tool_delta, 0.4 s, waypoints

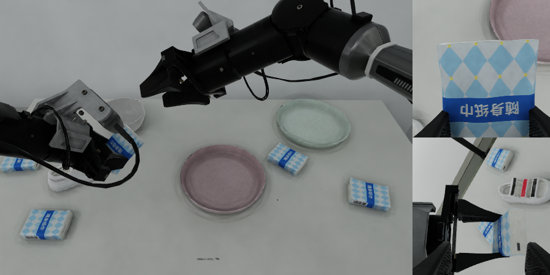R -70 272 371, -85 52 9, 49 72 50, 52. L -164 379 345, 46 75 48, 68 4 -73, 47. Camera 527, 0 70 71, 100 0 0

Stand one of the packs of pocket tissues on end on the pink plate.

R500500500500500500499 L537502474499525504481
